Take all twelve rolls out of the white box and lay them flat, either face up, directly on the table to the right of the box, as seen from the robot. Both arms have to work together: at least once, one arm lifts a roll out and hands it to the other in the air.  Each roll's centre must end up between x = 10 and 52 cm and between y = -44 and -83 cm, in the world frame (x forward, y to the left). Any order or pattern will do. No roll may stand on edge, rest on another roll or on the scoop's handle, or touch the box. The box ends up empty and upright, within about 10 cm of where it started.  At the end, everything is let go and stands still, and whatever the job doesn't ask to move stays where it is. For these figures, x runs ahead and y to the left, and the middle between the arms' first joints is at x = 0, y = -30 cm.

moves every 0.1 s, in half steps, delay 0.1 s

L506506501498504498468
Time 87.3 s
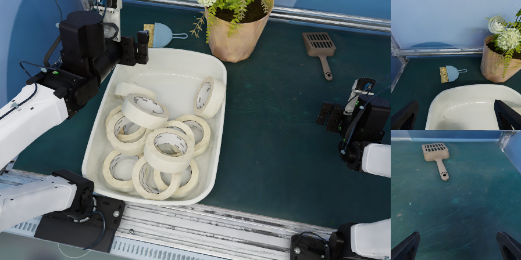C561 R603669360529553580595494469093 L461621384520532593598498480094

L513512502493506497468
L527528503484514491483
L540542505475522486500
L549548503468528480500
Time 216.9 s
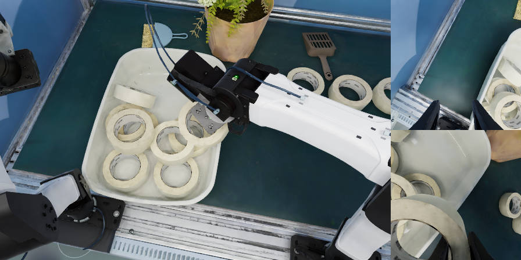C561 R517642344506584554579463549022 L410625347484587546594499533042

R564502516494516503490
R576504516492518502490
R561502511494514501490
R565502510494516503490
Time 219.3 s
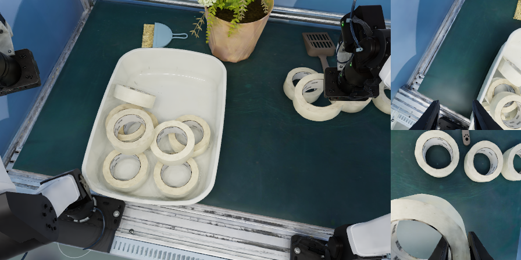C561 R587645353522593531597482486022 L410625347484587546594499533042

R568540526500520510490
R557538522500516508490
R554538518500514508490
R558538515500514508490
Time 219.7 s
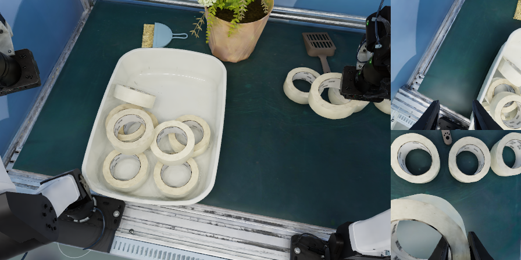C561 R599648354523593529595485475022 L410625347484587546594499533042

R570542515500518510490
R558540513498514509490
R557538510500514508490
R559534509502514508490
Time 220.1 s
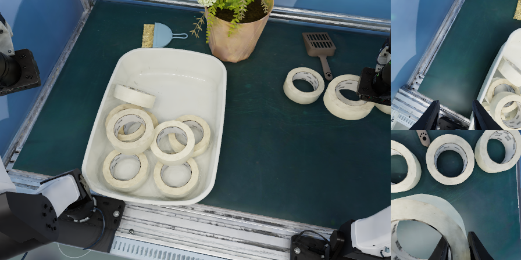C561 R610651354522594525593488464022 L410625347484587546594499533042

R571534507504518509490
R559532509503514507490
R558534505503514507490
R562532502503514507490
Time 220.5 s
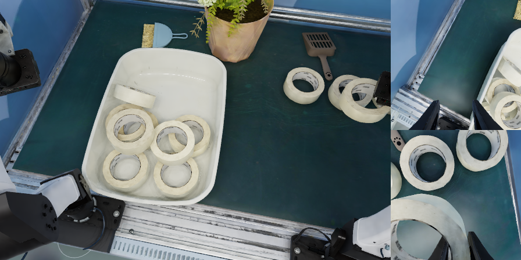C561 R621654352522595524588491454022 L410625347484587546594499533042

R571536499504516509490
R559534501503514507490
R559534499505514507490
R559534499507512507490
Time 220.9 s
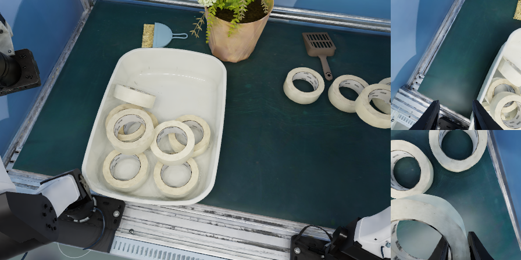C561 R631657349522595522584493446022 L410625347484587546594499533042

R560540497507512507490
R549540499505510505490
R533548502503506506490
R517554505503502506490
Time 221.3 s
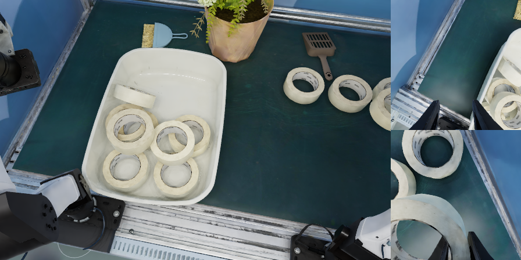C561 R641660346523595523578496438022 L410625347484587546594499533042

R511558506502500508490
R511556504501502506490
R515548505
R509540506
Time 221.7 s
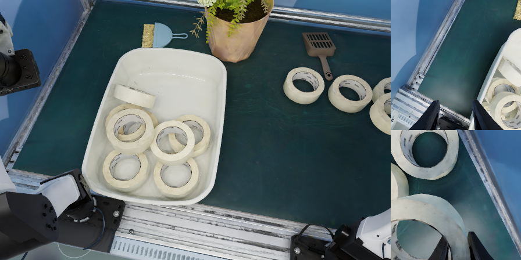C561 R643665345522595523578497437022 L410625347484587546594499533042

R504540509
R502542508
R499544506
R499546506
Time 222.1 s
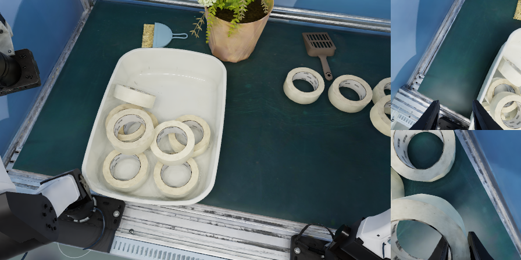C561 R643667346522595523577497437022 L410625347484587546594499533042

R499540506
R497534507
R497530507
R497528507
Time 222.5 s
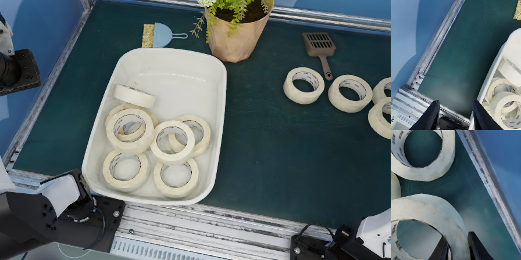C561 R644669346522595523578497437022 L410625347484587546594499533042

R497526507
R497526507
R497528505499498506490
R497528505499498506490
R497526505501498506490
R497526505
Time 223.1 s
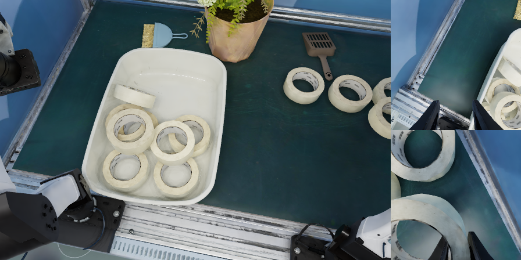C561 R644669346522595524578498437022 L410625347484587546594499533042

R497526505
R495526505
R495524505
R497524505
R497524505
R497524505
R497524505
R495524507
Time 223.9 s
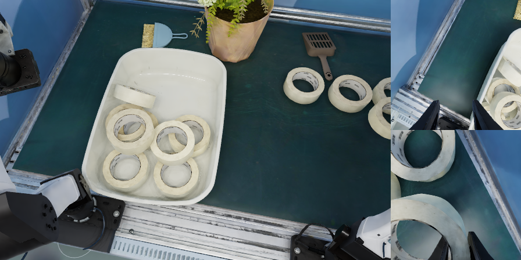C561 R644669346522595524578498437022 L410625347484587546594499533042

R497522505
R496516503
R498510502
R498508502
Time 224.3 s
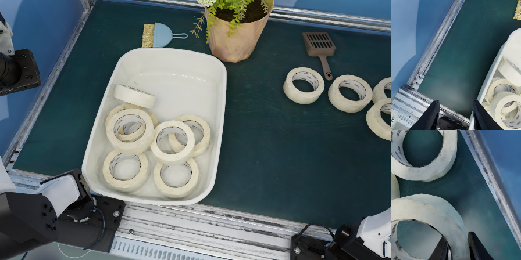C561 R643671346521595524578499437022 L410625347484587546594499533042

R498508502
R498510500
R498510500
R498510500
R498508500
R498508500
R498514500
R496520501499500504490
R496524499
R496524501
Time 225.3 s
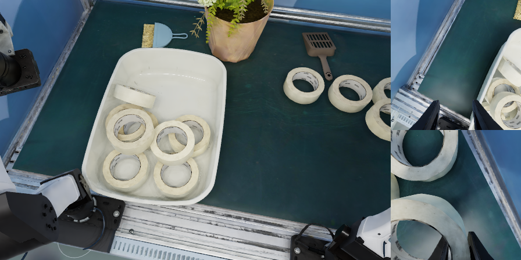C561 R643673346520595524578500437022 L410625347484587546594499533042

R498524500499502504490
R498524502
R498522502
R498522500
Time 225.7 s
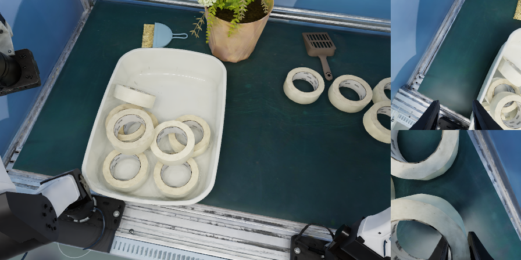C561 R643676346519595523578500437022 L410625347484587546594499533042

R498522502
R500524502
R500522502
R500522502
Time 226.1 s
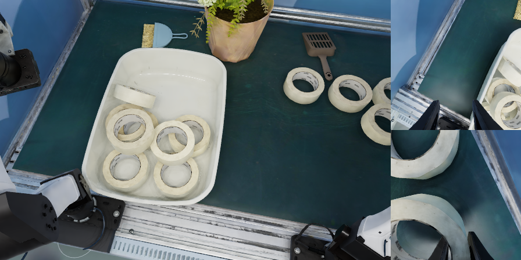C561 R643678346519595523578500437022 L410625347484587546594499533042

R500522502
R500524502
R498522500
R498522500
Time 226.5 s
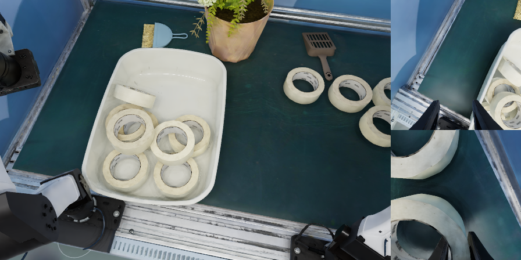C561 R643681346518596523578500437022 L410625347484587546594499533042

R498522502
R498524502
R498524502
R498522500
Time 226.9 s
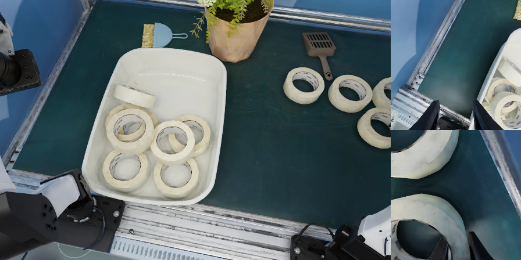C561 R643684346518596523578500437022 L410625347484587546594499533042

R498522500
R500500500
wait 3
R500500500500500500517
R500500500500500500517
R500500500500500500515
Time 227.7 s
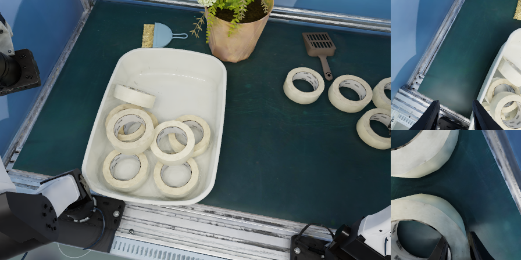C561 R643684346518595524578501437037 L410625347484587546594499533042

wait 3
R500496498
R500490498
R502468500
R502444502
R501416504
